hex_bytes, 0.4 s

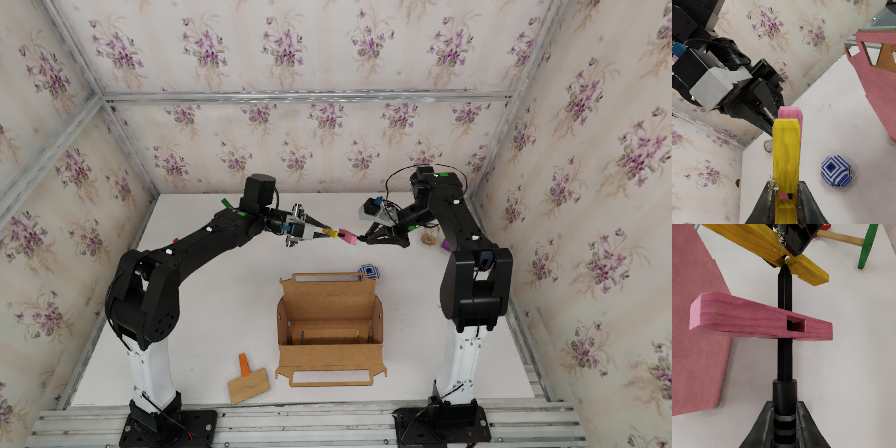R 92 676 525, -76 65 -2, -6 -4 100, 15. L -19 637 515, 97 21 -8, -20 67 -71, 15. Camera 885, 1 76 65, 100 -1 0

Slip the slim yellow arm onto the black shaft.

8CD7E28158168C17A4FFF7A486D9307E27DF7B3FFB
